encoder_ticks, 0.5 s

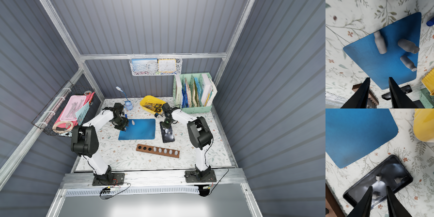R joints 28 112 83 -46 -8 -30, 365 -81 60, 14 25 -96, 85 -52 -1, 27. L joints -8 103 77 -59 7 -75, 343 233 80, 6 -15 -99, 92 -38 12, 41. Camera -130 -60 892, 63 -1 -77, -3 -100 -1
2369,3327,2990,1530,1953,1710,27,1959,3225,2926,1375,2124,1199,41

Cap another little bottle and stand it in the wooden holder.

2369,3327,2990,1530,1953,1710,28,2099,3371,3085,1274,2237,1129,41
